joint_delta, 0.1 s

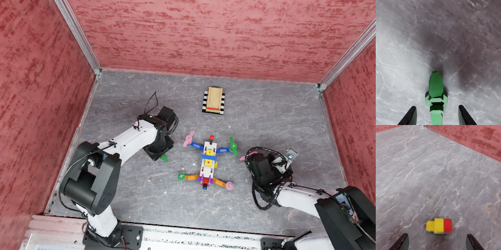R joints 29 95 26 13 60 51, 311 -302 48, 66 -63 -41, -68 -73 1, 57. L joints -22 107 70 -52 0 -68, 309 181 32, 2 0 -100, 72 -69 1, 44. Camera 25 54 827, 47 3 -88, 8 -100 1

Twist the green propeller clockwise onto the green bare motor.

R500500500500500500501 L498514484522502503499
